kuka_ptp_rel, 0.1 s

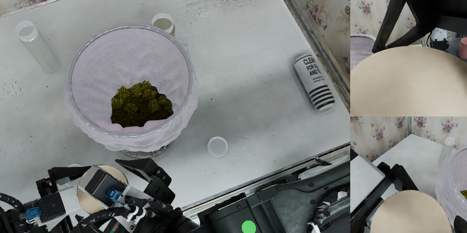R joints 92 84 85 -40 47 33, 104 85 332, 71 56 -43, 60 -80 -3, 91. L joints -22 34 35 -24 62 26, 112 95 279, 7 -98 -20, -99 -5 -10, 76. Camera 13 9 835, 31 -12 -94, -35 -94 0

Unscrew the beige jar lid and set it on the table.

R: PTP_REL {A1 -0.06, A2 -0.13, A3 -0.82, A4 0.64, A5 0.07, A6 -0.07}
R: GRIP(91.5)
L: GRIP(35.7)
